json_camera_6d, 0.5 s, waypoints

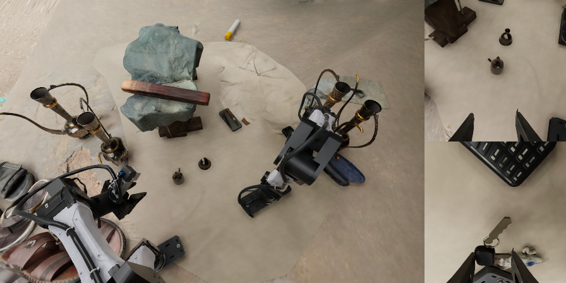R 322 60 848, -5 54 84, 91 38 -19, 38. L -233 151 651, 49 -13 86, 74 58 -33, 44. Camera 823, 0 -48 -88
{"right": {"position": [0.322, 0.060, 0.848], "rotation": [0.418, -0.750, 0.513, 0.907, 0.376, -0.189], "gripper": 0.038}, "left": {"position": [-0.233, 0.151, 0.651], "rotation": [0.462, -0.802, -0.378, 0.741, 0.583, -0.333], "gripper": 0.044}}

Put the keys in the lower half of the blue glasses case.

{"right": {"position": [0.335, 0.088, 0.819], "rotation": [0.939, -0.306, 0.154, 0.341, 0.878, -0.336], "gripper": 0.034}, "left": {"position": [-0.233, 0.151, 0.651], "rotation": [0.462, -0.802, -0.379, 0.740, 0.584, -0.333], "gripper": 0.045}}
